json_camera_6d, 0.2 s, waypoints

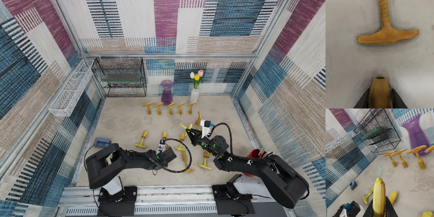R 145 122 787, -70 -53 47, 61 -11 79, 12. L -11 313 865, 8 21 97, 99 13 -10, 29. Camera 883, -1 -63 -78
{"right": {"position": [0.145, 0.122, 0.787], "rotation": [0.369, -0.840, -0.398, 0.607, -0.107, 0.788], "gripper": 0.012}, "left": {"position": [-0.011, 0.313, 0.865], "rotation": [0.150, -0.969, 0.198, 0.986, 0.132, -0.105], "gripper": 0.029}}

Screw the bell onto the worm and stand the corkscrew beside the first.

{"right": {"position": [0.145, 0.123, 0.787], "rotation": [0.369, -0.840, -0.399, 0.606, -0.108, 0.788], "gripper": 0.000}, "left": {"position": [-0.018, 0.316, 0.859], "rotation": [0.180, -0.955, 0.236, 0.982, 0.160, -0.100], "gripper": 0.000}}
